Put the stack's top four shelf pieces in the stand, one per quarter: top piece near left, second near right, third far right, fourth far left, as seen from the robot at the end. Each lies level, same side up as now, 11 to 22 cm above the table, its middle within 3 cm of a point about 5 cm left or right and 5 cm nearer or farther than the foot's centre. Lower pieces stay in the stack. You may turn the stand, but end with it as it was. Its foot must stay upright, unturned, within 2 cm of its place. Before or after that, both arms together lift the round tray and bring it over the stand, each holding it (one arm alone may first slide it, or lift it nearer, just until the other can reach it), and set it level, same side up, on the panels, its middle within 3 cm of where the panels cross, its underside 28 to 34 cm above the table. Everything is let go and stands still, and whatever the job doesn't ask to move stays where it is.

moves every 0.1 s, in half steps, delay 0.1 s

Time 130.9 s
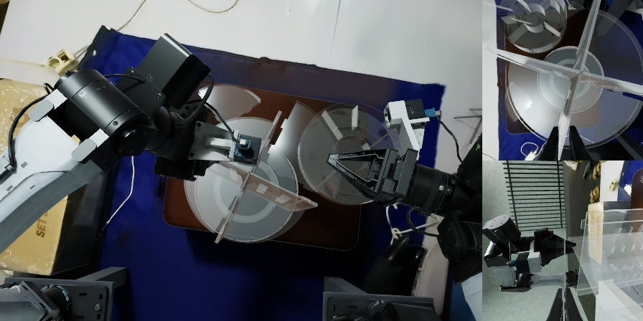C581 R532624270408518534516598492003 L492640274543590493477503403013

R502510498494502502498 L486514497491520507500
R502510498 L486514495491514507500
R502510498 L487514493492510505500
R502508498 L487514493492506505500
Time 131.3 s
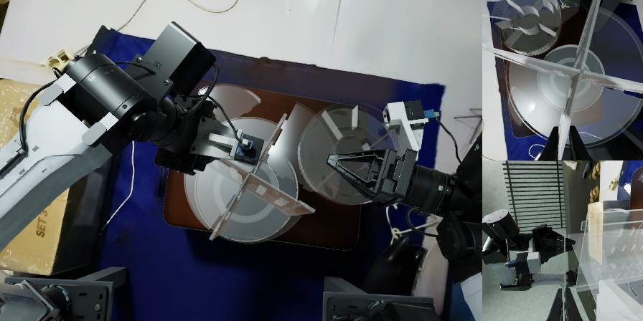C581 R532624270408518534516598491003 L492640275542590490469503405013

R502508498 L487514493492504505500
R502508498 L486514495492502505500
R502508498 L488514495492502505540
R504508498 L488514495492502505540
